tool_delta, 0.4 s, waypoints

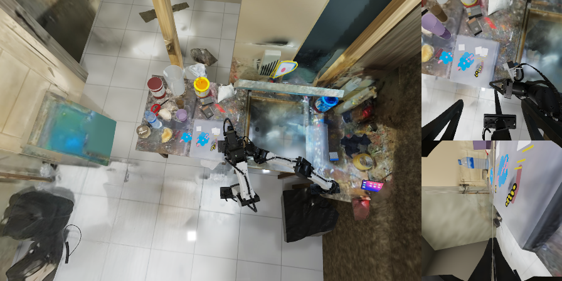R 106 1327 281, -97 25 5, 25 97 0, 2. L 107 1129 290, -4 90 44, 100 1 6, 94. Camera 1425, 0 96 26, 100 0 0

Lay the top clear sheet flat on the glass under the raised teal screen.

R504469482500501503498
